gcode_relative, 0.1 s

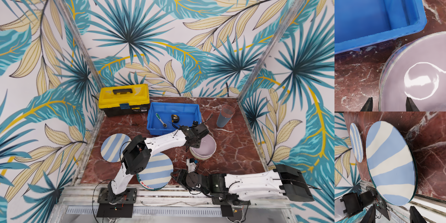R 79 0 95, 35 71 -61, -23 -57 -79, 43. L 279 -114 101, 36 -24 -90, -32 -94 12, 38. Camera -105 49 886, 62 -1 -79, 1 -100 1

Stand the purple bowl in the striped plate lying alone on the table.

T1 G91 G1 X0.0 Y0.0 Z0.0 A0.0 B0.0 C0.0 S43.8
T2 G91 G1 X0.0 Y0.0 Z0.0 A0.0 B0.0 C0.0 S38.8
